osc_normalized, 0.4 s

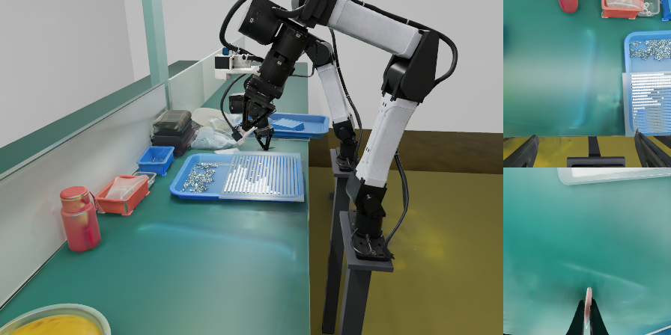R 297 -301 14, -16 -8 -98, 40 -92 1, 4. L 275 274 302, 46 -1 -89, 0 -100 2, 92. Camera 173 1017 527, 12 -90 -41, -99 -13 0

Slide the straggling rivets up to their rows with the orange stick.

[-0.006, 0.020, 0.127, 0.042, -0.090, -0.100, 1.00, 0.000, 0.000, 0.000, 0.000, 0.000, 0.000, -1.00]
